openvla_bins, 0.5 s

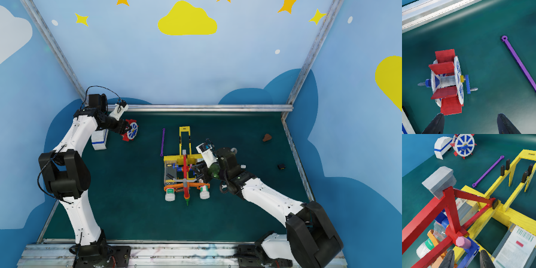R -18 136 812, -72 -6 69, 66 -37 66, 26. L -374 -39 945, 24 10 97, 91 33 -26, 54. Camera 871, 0 -63 -78

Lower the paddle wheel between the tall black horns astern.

128 127 128 129 128 128 73 116 129 140 123 117 122 155
